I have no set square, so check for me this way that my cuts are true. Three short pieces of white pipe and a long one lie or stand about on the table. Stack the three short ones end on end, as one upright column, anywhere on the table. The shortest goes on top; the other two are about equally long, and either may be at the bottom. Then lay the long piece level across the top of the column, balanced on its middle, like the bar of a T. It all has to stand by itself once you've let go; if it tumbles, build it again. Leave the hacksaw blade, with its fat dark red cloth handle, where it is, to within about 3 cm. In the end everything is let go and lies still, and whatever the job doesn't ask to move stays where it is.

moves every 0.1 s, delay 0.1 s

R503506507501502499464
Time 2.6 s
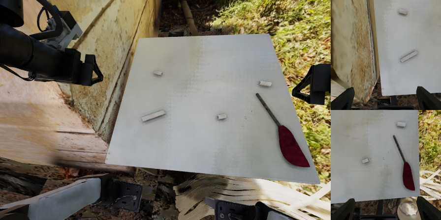C561 R578567293507590543599500484092 L441566315506589546599502484092

R506511514501504499464
R512520526503510497483
R516526536504515497500
R520534545504523496500
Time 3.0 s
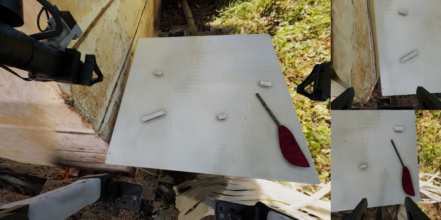C561 R580571300511588547598498480057 L441566315506589546599502484092

R524536550504529495500
R526536551505534494500
R529535550506537493500
R529533548508540492500
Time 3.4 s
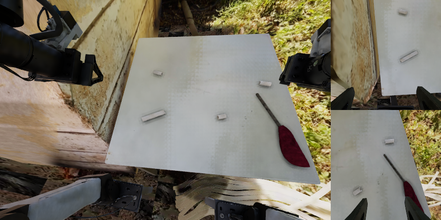C561 R586583319527584547591494458057 L441566315506589546599502484092

R530533547509541491500
R530532546510542490500
R531526548513542488500
R531521550516541486500
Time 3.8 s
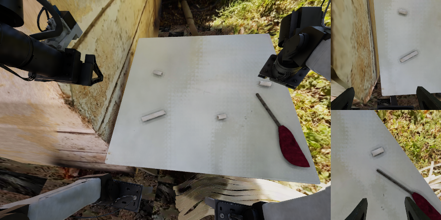C561 R593600335549580535569488429057 L441566315506589546599502484092

R530522549517540486500
R530528546517539486500
R530533543517538486500
R527534536516533487500
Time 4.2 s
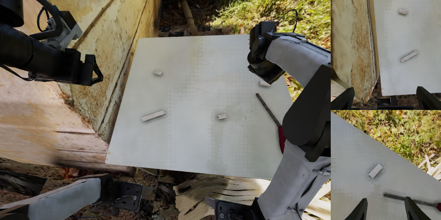C561 R601615350568570519538487408057 L441566315506589546599502484092

R525532531516528487500
R521524523514521489500
R519519517513516491500
R516510511511510493500
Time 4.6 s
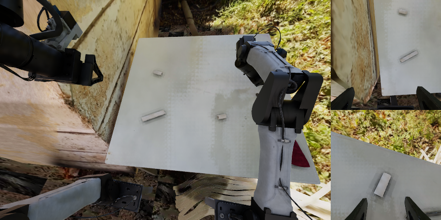C561 R607631359577563505514491401057 L441566315506589546599502484092

R513505507508506494500
R511498505506504495500
R510497501503504495500
R509498500503504496500
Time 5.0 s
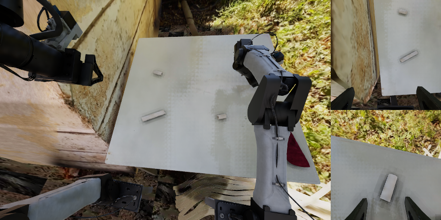C561 R608634362579561506510497401057 L441566315506589546599502484092

R509497501503504496500
R509496501503503496500
R509496501503503496500
R508497500502503497500
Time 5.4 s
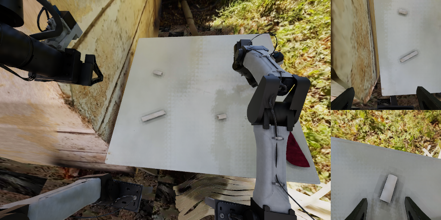C561 R608634362580560506509497400057 L441566315506589546599502484092

R506498499501502498500
R504499499
hold
hold
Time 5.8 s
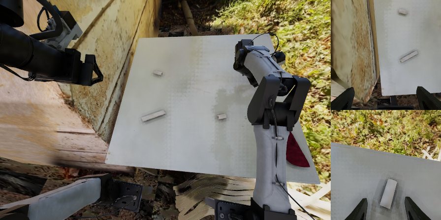C561 R610633362581558505507498400057 L441566315506589546599502484092

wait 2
R504509498
R509518495500501500500
R510521491497501501500
R510514493
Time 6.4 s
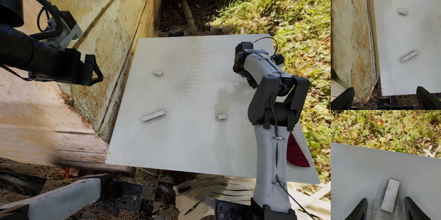C561 R612638361582557505505501400057 L441566315506589546599502484092

R507510496
R503512497497498501500
R500513496496498501500
R499511496495498501500
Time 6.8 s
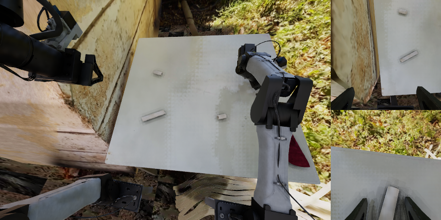C561 R614639361582557505504503400057 L441566315506589546599502484092

R499507497496498501500
R500507497496499501500
R499507496496499502500
R499507497496499502500
